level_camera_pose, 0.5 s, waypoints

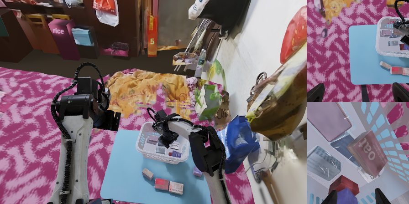R 118 853 471, 12 99 11, 67 -17 72, 52. L -170 531 376, 6 90 44, 99 -1 -12, 94. Camera 934, 2 73 68, 100 -3 0
R529713368512599511567483572052 L458633344506590544599499488094

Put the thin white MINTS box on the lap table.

R539719371503599512524488596051
